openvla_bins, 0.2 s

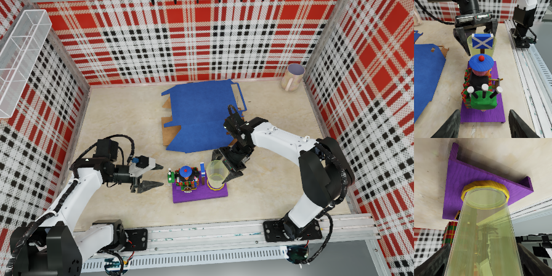R 43 128 817, -55 69 48, 55 73 -42, 76. L -159 127 752, 91 12 39, 11 85 -52, 57. Camera 874, 0 -52 -86

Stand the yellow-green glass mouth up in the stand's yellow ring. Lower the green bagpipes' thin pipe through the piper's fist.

126 130 128 127 128 128 177 128 128 128 128 128 128 158
